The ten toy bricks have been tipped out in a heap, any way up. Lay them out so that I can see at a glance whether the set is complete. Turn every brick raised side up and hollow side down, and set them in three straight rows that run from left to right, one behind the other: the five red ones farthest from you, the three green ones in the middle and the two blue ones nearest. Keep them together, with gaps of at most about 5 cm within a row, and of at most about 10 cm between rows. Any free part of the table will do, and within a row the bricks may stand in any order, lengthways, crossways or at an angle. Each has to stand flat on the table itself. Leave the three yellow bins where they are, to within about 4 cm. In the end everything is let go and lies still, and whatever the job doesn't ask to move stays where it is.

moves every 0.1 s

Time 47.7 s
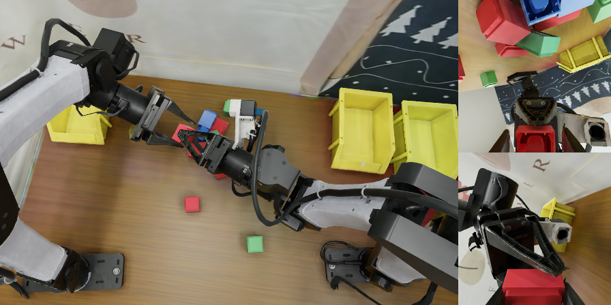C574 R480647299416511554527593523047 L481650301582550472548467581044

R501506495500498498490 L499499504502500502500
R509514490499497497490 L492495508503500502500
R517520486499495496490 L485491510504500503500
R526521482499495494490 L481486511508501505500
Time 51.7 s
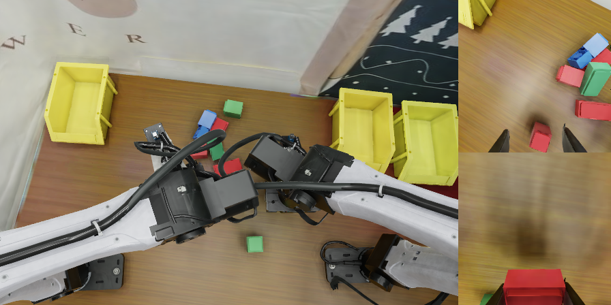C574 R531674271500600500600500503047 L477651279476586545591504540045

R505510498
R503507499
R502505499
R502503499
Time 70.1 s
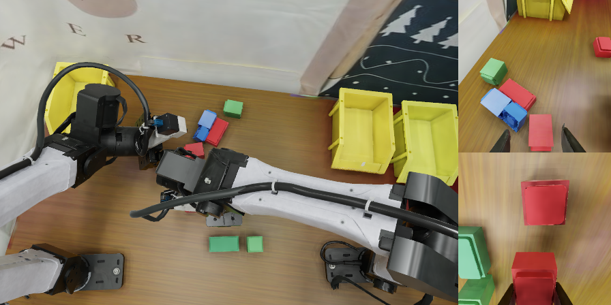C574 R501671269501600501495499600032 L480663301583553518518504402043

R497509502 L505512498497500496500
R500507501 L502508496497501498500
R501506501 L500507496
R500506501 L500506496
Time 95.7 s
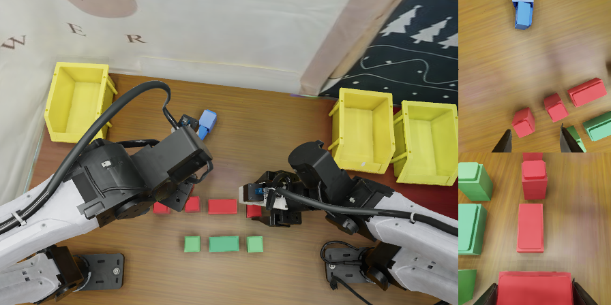C574 R516675271430571501499498600063 L477652279509597524591502458040

hold
R500500498
hold
hold
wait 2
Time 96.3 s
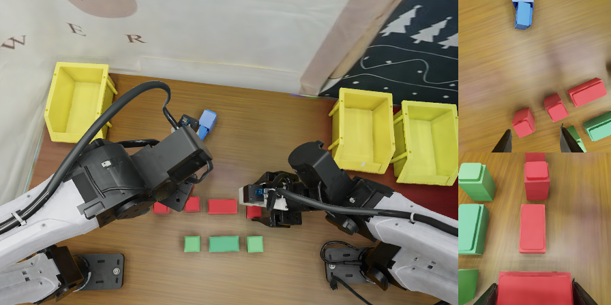C574 R516675270429571500498498600063 L477652279509597524591502458040

hold
hold
R501505501498500501490 L503500507499500503490
R503510501497500502490 L507500514498500506490
R502513498497499501490 L513502524497501508495
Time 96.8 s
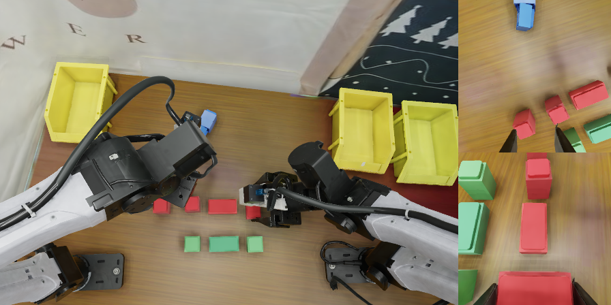C574 R516677270429570498497500600063 L478652281506597522591504459031

R501512496 L517502531497502509500
R499507498 L517504534497503512500
R500504499 L517506535497504514500
R500502500499500500516 L517509535497504515500
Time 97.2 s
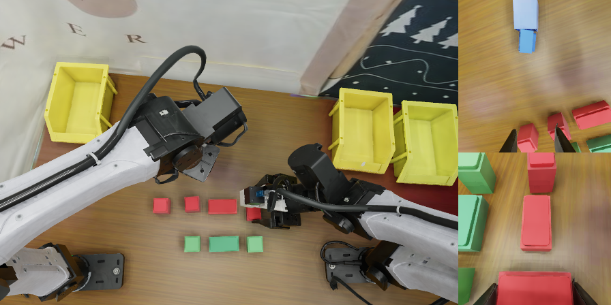C574 R516680269428570497496500600063 L483654290496598518590512458031

R500501500500500501516 L516510536497504515500
R497497502501500502514 L514511533498504515500
R496494504 L512512532498505514500
R494481506502500503500 L508514526499504512500
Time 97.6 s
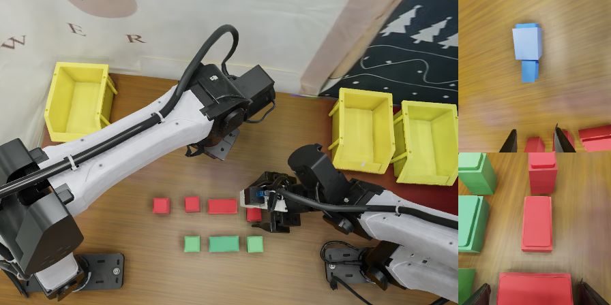C574 R516680269428570496496501600077 L489658301480597514585525454031

R491467508504500504500 L505515524499504510500
R493454516506504503500 L501515517499503508500
R495448523507507502500 L499515513500502505500
R500452524505509500500 L498516510500502504500
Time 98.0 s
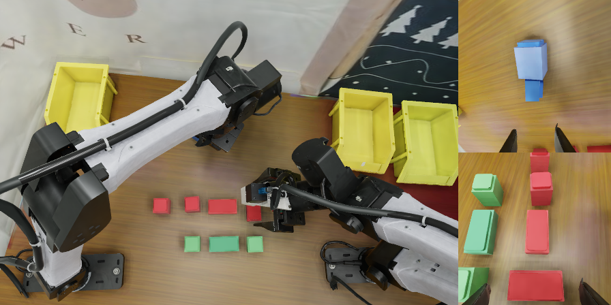C574 R516670270429570497497501600077 L489662306474596514583530453031

R503456525504511499500 L498517509500501503500
R501468521504509500500 L498516506499501503500
R501470521504510499500 L496518503498501504500
R503473520502512497500 L496518502498501504500
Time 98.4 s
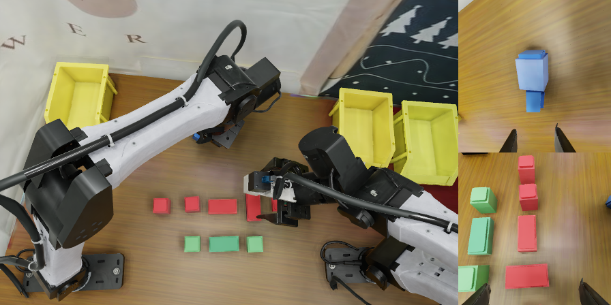C574 R518663273431572502503501600077 L490664308475596515583530453031

R502474520503511498500 L495518501498501504500
R501474519503511498500 L495518501497501504500
R502476516502511497500 L495517502497501504500
R501476516502511498500 L496517502498501504500
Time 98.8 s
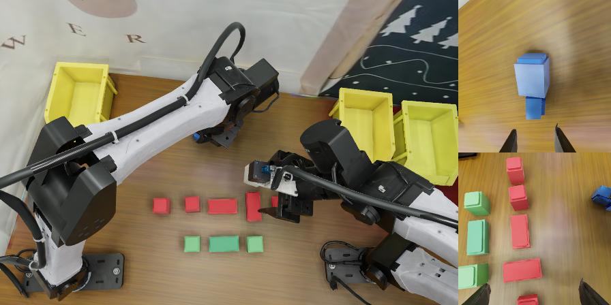C574 R519659275435575506511501599077 L489667309474595515583530453031

R502480516501512496500 L496515500498501503500
R503485515499513494500 L496513499498501503500
R503486514499512494500 L496511499497501503500
R503487513499511495500 L497509499498501503500
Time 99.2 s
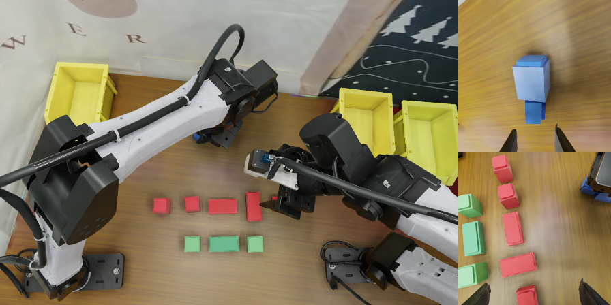C574 R521656277440580509520504598077 L489668309474595515583530452031

R502487511500508497500 L497511499498501503500
R501488510501506499500 L497514499498501503500
R500489509501505499500 L496513499498500503500
R499489508501504500500 L496510499498500503500
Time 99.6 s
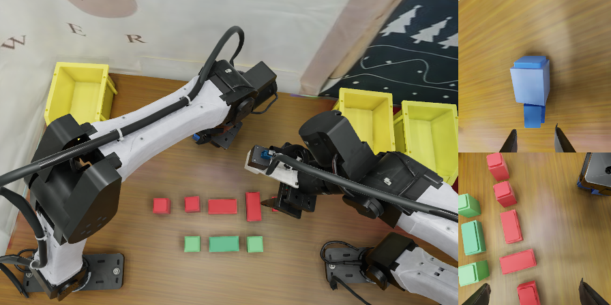C574 R521656278442581510523505597077 L489669309474595515582530452031

R498489509502503500500 L497508500498500503500
R498489508502503500500 L497507500
R498489508502503500500 L498507500
R499492506502502500500 L498506500
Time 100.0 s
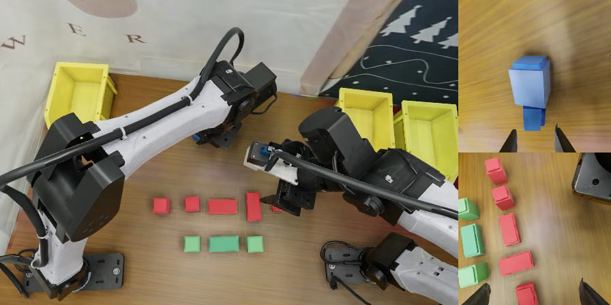C574 R521654279442581511525504597077 L488671309473595514582531452031

R500496504 L499504500
R501499502
hold
hold
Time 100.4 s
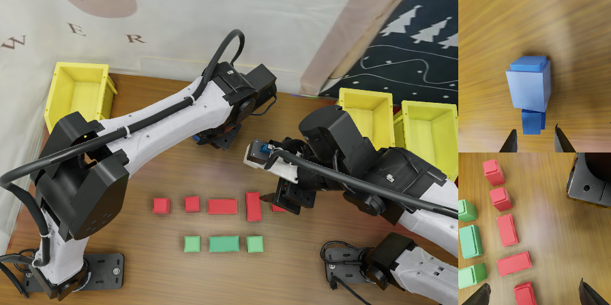C574 R521653280443581512525503597077 L488672309472595513582531452031

hold
L501498501
L501498501
hold
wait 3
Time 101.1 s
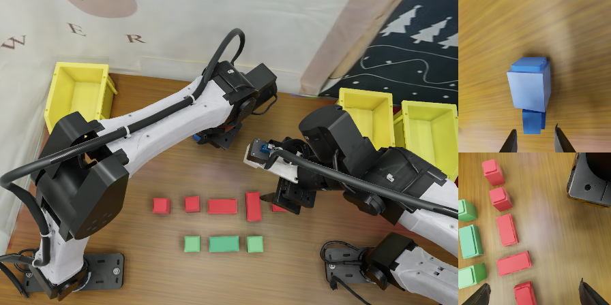C574 R521653280443581512525503597077 L488671309472595514582531452031

R496497491502500503476 L497506501
R492494482504500505476 L494512501500501499500
R486490474506502510488 L492516501
R482493469507504512500 L490518498
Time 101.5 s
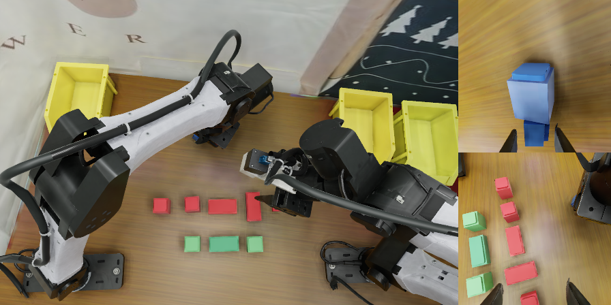C574 R516648275435574517523498597054 L487674311472595514582531452031

R481497469507508514500 L493513497
R481499471507511515500 L495510496
R483503477507514516500 L496507496
R485505484508516516500 L497506497
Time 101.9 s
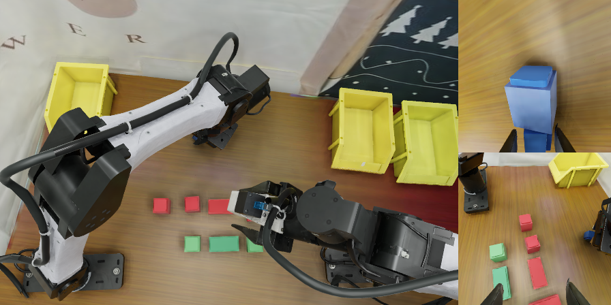C574 R505643263420555525526493596054 L487676311473595514582531451031

R487511492509518514500 L496506497
R489515499511520512500 L496506496
R491513506512519511500 L496507496499500501469
R493515510512518509500 L496507496499500500469
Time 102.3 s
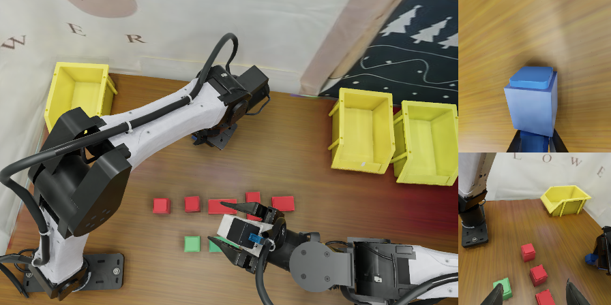C574 R497641259414535538537490592054 L486676311473595514582531451022

R495512513509515507500 L500501496500500499479
R495512514507511503500 L504498496500500498479
R497511512505507500500 L510485494500500496479
R497513508503503497500 L517471492500500494490
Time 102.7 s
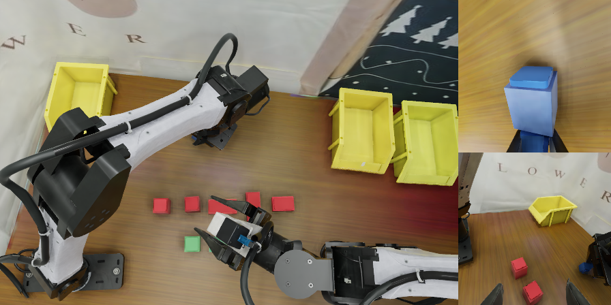C574 R492642262417525550548488587054 L486676311472595514581531451022

R496510505502501497500 L514467484498500492490
R495506505 L514467478497500489490
R495500503 L509470471496500482490
R497497501 L505473468494500477490
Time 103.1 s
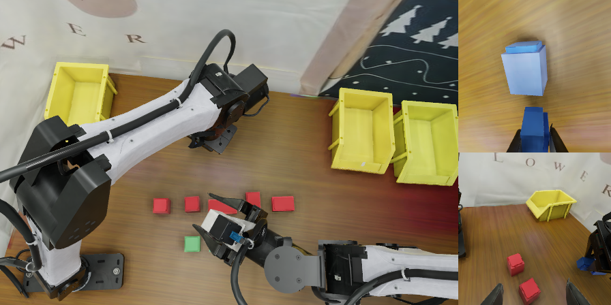C574 R491646264418527551549485586054 L487670305480597510584522450022

R498495500 L503475464492501473490
R498495500 L504476461490502472490
R498495499 L502476459489503472490
R498495499 L503476459488504471490
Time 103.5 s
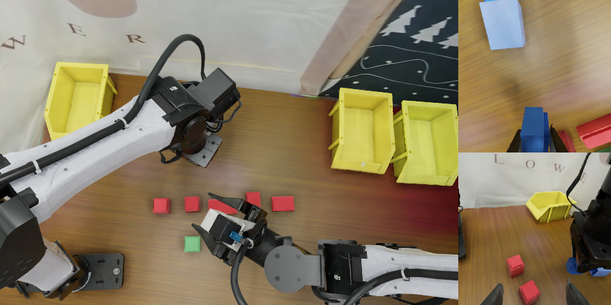C574 R490645264418527551549485586054 L485665296501600504586501449022

R499497499 L504474459488504470490
L504472460488504470490
L505469461489505470490
L505467461489505469490
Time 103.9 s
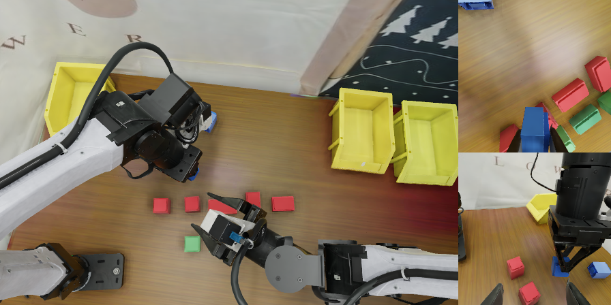C574 R490644264418526551549485586054 L482659284530595492581470450022

L505468463489505471490
L504471466490505474490
L505475471491505478490
L504477475492505480490
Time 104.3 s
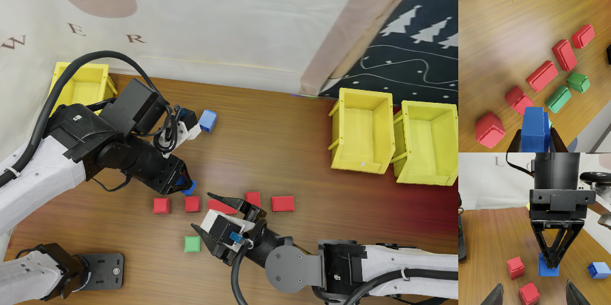C574 R490644264418526551549485586054 L480653277549586484572450452022

L504479478493504482490
L503481480494504483490
L503482482494503485490
L503484485495503488490
